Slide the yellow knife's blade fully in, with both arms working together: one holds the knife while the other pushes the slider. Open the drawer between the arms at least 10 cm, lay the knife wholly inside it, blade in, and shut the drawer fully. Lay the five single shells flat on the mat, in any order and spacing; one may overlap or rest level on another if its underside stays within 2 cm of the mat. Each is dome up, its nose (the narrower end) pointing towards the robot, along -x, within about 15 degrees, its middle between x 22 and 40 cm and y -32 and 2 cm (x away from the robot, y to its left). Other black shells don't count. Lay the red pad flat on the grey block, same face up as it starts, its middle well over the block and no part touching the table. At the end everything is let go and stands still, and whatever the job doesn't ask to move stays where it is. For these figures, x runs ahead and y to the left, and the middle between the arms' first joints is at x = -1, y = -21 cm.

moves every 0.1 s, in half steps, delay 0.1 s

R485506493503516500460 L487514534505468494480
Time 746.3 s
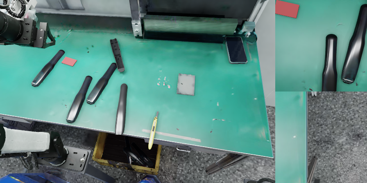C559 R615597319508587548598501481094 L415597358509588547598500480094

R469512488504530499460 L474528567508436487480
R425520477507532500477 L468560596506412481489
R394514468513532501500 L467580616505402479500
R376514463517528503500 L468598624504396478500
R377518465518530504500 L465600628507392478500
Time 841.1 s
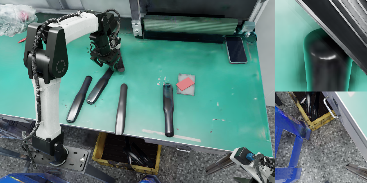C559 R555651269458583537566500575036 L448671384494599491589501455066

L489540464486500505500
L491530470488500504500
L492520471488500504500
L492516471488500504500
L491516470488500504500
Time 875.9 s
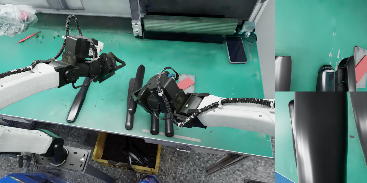C559 R477649333442564550562575476032 L462642366554572543580439501065

R487598475500492372490 L338550458442540605500
R461572486509490403490 L340548451430548594500
R438550500516488432490 L345534448424552586500
R477568502511492450490 L357520461424550569500
R522592499504496458490 L370512469425548556500
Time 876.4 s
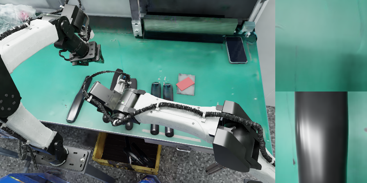C559 R453657333467577554587547487032 L438646375514598515599488490065

R559602497497500461490 L395510469435536539500
R556594499496502466490 L416508464444528528500
R546574502496502473490 L443502445456518517500
R538556505499500478490 L462496439464510511500
R537546503499500481490 L474494435469506508500
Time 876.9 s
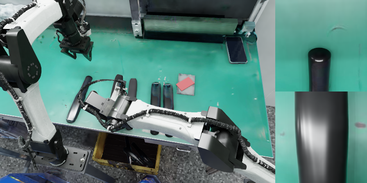C559 R458667331476581553592537486032 L427648381498600496597501475065

R535540505499500481490 L477494440472502505500
R527528508500500486490 L479496446473500504500
R526524509501500487490 L479496446473500504500
R523524505501500487490 L481496452476498505500
R520524501499500488490 L485498459481498504500
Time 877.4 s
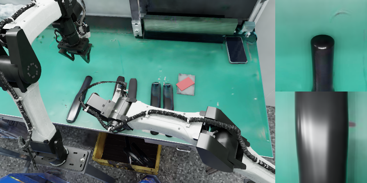C559 R460670331479582552594532487032 L425647378497600491597501474065

R513514501500502493490 L491498467485500503500
R510512500498502494490 L494498475488500501500
R509510499 L497500482491500501500
R504506499 L497500490
L499502496
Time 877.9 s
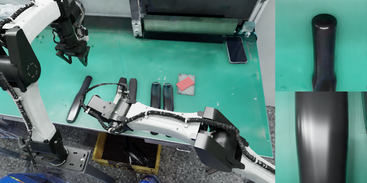C559 R462672330482584552595528487032 L424647374496599484597500474065

R498492501 L500502500
R495490503
R495490503
R495490503
R495492503
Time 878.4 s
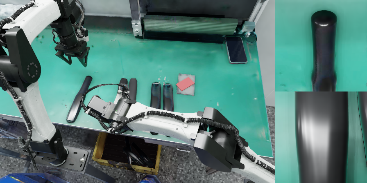C559 R462672330483584552595528487032 L424647374496599484597500474065

R497492502
R497494502
hold
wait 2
R501508502 L502532513510500497500
R501516502 L505564524519500496500
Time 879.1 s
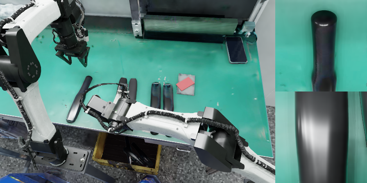C559 R461672330482583552595529487032 L424648374496599484597500474065

R501516502500500500514 L501600504515500497500
R501516502500500500513 L499610491513500498500
R510522497498500497512 L499596496513500498500
R519526492496500491500 L502580506515500497500
R521498492495500489500 L503556518515500497500
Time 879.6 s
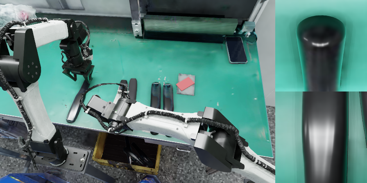C559 R461672330482584552595528487043 L423669366495598480597500474065

R523470491495500489500 L502548513510500497500
R501412502501498504500 L503534510506500498500
R478364513509496520500 L501522509
R535368505506496515540 L501512509506500498500
R596378491503496508540 L502508506
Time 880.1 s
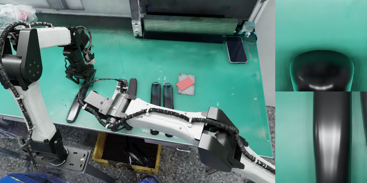C559 R462663331482583553595530487063 L423675368495598482597500474065

R643390480501496502531 L501506504
R634390485501496509512 L501506502
R593412490504496512506
R565440488503494510500
R528466488501492509500 L502498503
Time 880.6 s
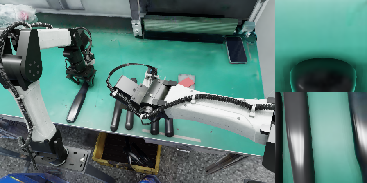C559 R490647329487584553595526482094 L423676368495598483597500474065

R508480487500490507500 L502498503
R494480492501490509500
R493478493501492509500
R494478492501492509500
R494478492500492510500
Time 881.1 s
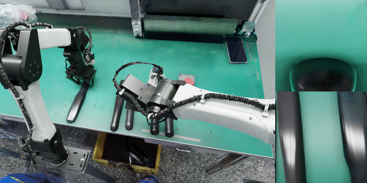C559 R492647328487584552595525484094 L423676368495598483597500474065

R495478493501494509500
R495480496501496509500
R496488501
hold
R500506500
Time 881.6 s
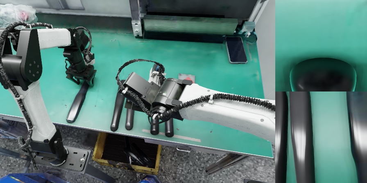C559 R491644327481583552594530487094 L423676368495598483597500474065

R503506500
R503506500
R502504499
hold
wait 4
R502504499500500497500 L500498500500500500460
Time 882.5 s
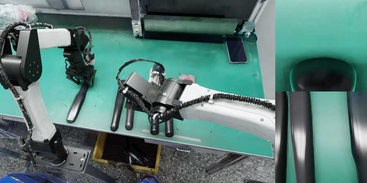C559 R491644327481583552594530487094 L423676368496599483597500474065

R503504498499498496500 L500498500500500500460
R536496492499498491500 L499468491496506501460
R570488487498498487500 L496438481491512501468
R620468479497500482500 L507416475494532502468
R650442477498500484500 L520402476497552502469
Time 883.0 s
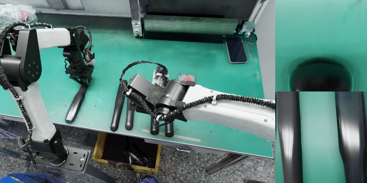C559 R497646326484585551596526486094 L423674368496599484596499471033

R667428472498500484500 L536408467497574502490
R671434467499498481500 L549422455495590503490
R667448462495496479500 L551438447492598506490
R668458460493494476500 L547448445492598506490
R665460459490492475500 L546458440493598507490
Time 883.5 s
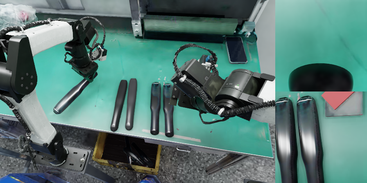C559 R532630322492585553597520483094 L434660364491599493568501426033

R664460457490490475500 L547468432491598509490
R660460455488488476500 L553474426490600510490
R656462453487484478500 L558478427493600510490
R648464453488482479500 L562482424493600510490
R643464453486480480500 L562486424494600509490
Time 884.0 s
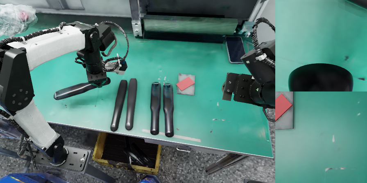C559 R565618318501585553598511481094 L448656353488599501510502401033

R638462456490478483500 L561488430496600508490
R631456461491478484500 L560490436499600508490
R633442469496486488500 L568492440500600507490
R633434477500492490500 L574496442502602503490
R607446481503496493500 L575500447502602503490
